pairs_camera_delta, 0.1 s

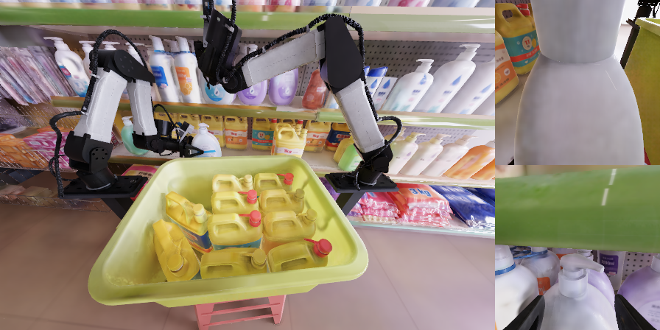R -112 -394 484, -9 -73 68, 100 -4 9, 66. L -219 -79 663, 96 11 27, 17 56 -81, 62. Camera 495, 2 -79 -61

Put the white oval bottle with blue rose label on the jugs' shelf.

R: position x=-8 y=-8 z=+13 rotation rx=+1.1 ry=-0.2 rz=-1.6 grip=-1 | L: position x=-34 y=-15 z=+15 rotation rx=+1.7 ry=-5.1 rz=-4.5 grip=-41
